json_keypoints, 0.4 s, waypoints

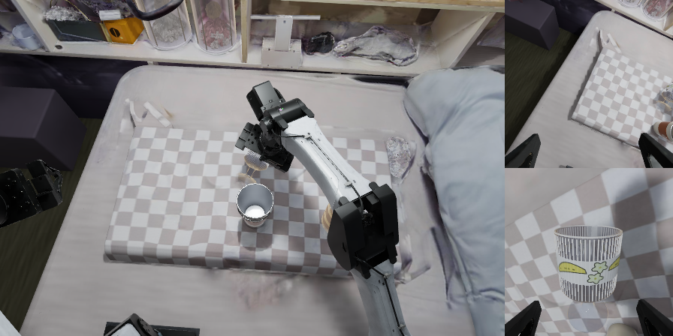R 452 31 83, 17 21 -96, -35 -90 -26, 94. L 222 388 357, 60 16 -78, 40 -91 11, 94. Camera 52 27 816, 44 3 -90, 6 -100 0
{"right": {"points": [431.4, 5.7, 198.5, 471.8, 82.0, 97.7, 432.5, -20.6, 68.4]}, "left": {"points": [150.3, 368.3, 451.0, 244.6, 336.1, 363.3, 199.5, 439.7, 350.5]}}

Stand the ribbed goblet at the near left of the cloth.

{"right": {"points": [453.8, 10.3, 148.1, 495.2, 87.5, 48.1, 454.6, -15.2, 17.5]}, "left": {"points": [150.5, 368.1, 450.9, 244.9, 335.5, 363.1, 199.3, 439.9, 350.2]}}
